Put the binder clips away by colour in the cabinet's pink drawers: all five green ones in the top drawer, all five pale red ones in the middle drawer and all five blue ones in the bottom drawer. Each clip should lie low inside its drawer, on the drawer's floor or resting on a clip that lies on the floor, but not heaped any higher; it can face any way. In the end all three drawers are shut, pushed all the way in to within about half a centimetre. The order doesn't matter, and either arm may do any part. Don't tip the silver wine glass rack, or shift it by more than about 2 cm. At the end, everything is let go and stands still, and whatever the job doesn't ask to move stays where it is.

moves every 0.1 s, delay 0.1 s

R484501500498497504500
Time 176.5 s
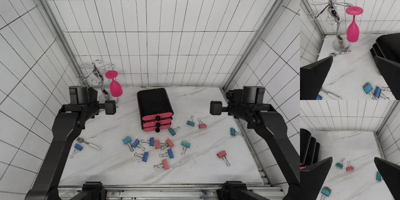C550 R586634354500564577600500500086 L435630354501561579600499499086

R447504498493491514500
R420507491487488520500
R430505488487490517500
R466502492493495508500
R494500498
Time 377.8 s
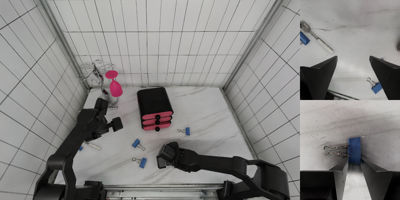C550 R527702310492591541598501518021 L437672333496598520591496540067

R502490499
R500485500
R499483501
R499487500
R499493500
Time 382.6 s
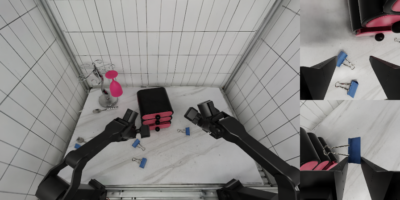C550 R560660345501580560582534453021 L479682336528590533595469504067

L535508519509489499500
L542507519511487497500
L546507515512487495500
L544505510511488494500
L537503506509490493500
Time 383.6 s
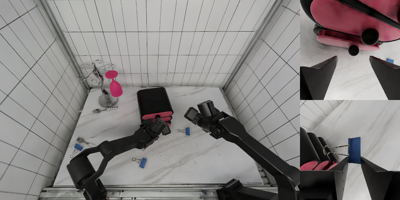C550 R560660344501580560582534453021 L505687345522577560589459520067

hold
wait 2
L502503504503501500478
L504508508505501501478
L505509508505502501489
L503510508502501501510
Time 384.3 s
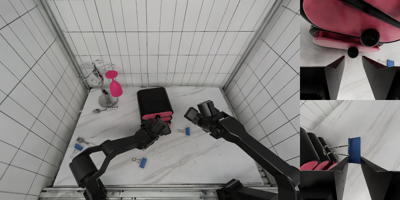C550 R560660344501580560582534453021 L506689347522575562589459518042

L503511508
L504511509
L504512509
L503506505
L502504503
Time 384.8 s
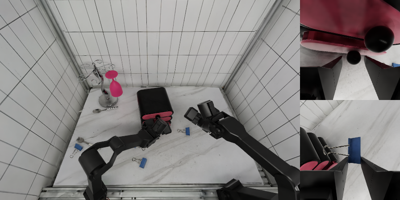C550 R560660344501580560582534453021 L507694351522574563590459517044

L502504504
L501504503500500500477
L502501501500500500477
L501500499500500500488
L500499500500500500494
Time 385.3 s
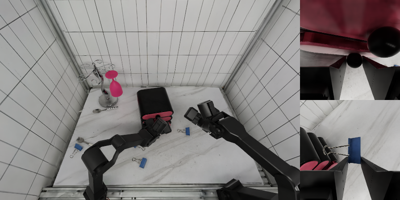C550 R560660344501580560582534453021 L507696352522574563590459517028

L501499499500501500494
L501500499500501500494
L501500494500501500504
L502500488499501500500
L503501485
L503501484498501499500
L503500484
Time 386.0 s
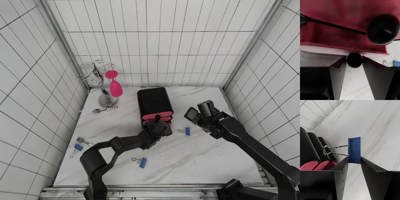C550 R560660344501580560582534453021 L508696348523575562590459517028

L503500485498501500500
L503500485
L502500488498501500500
L502500488
L502500487498501499500
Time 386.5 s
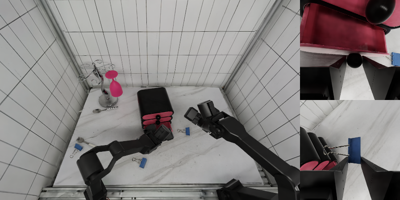C550 R560660344501580560582534453021 L510696341524577560590459517028

L502500485
L503500485498501500500
L503500484
L502501485498501500500
L502500485
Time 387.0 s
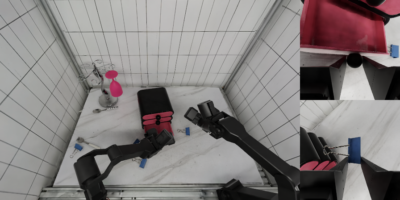C550 R560660344501580560582534453021 L511696334525578557590459517028

L502500488499500499500
L503500488498501499500
L502501487
L502501484498501500500
L503500485
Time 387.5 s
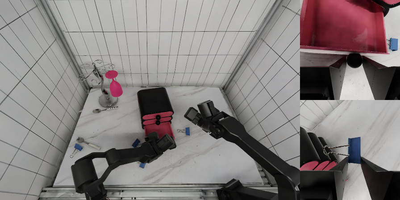C550 R560660344501580560582534453021 L512696328526579555590459517028

L503500485498501499500
L502501485
L502501485498501500500
L502500488
L501500491
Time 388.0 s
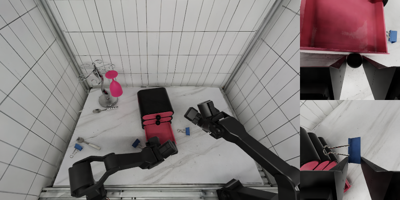C550 R560660344501580560582534453021 L514696321527580553590459517028

L501500492
L500501495499500500518
L500501498499500500518
L500500500500500500513
hold
